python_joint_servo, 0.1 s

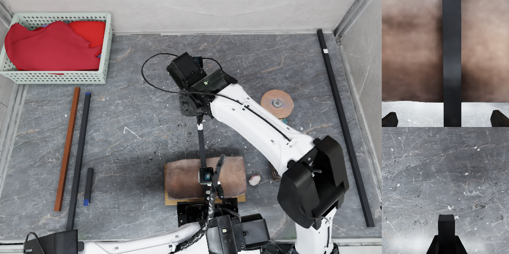R joints 37 121 103 -53 13 31, 409 -40 110, 38 2 -92, 6 -100 1, 14. L joints -81 113 86 -63 -28 -85, 134 -51 88, 46 6 -89, 7 -100 -3, 94. Camera 71 -14 781, 37 -1 -93, -2 -100 0
right.servo_j([0.652, 2.103, 1.793, -0.928, 0.220, 0.537])
right.gripper.move(0.014)
left.servo_j([-1.407, 1.970, 1.493, -1.104, -0.480, -1.486])
left.gripper.move(0.094)

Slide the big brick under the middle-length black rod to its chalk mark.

right.gripper.move(0.000)
left.servo_j([-1.394, 2.009, 1.419, -0.963, -0.481, -1.469])
